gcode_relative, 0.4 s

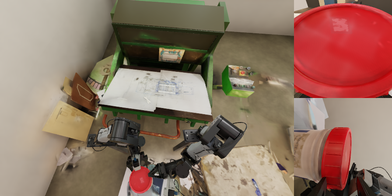R -202 16 237, -24 92 -30, 13 34 93, 45. L -181 82 158, -91 -26 -31, -27 96 -2, 82. Camera -149 30 1021, 46 -1 -89, -4 -100 -1

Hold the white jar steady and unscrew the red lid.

T1 G91 G1 X0.0 Y0.2 Z-0.3 A-0.1 B0.2 C0.3 S46.2
T2 G91 G1 X0.7 Y0.4 Z-0.9 A0.1 B-0.3 C0.6 S80.9
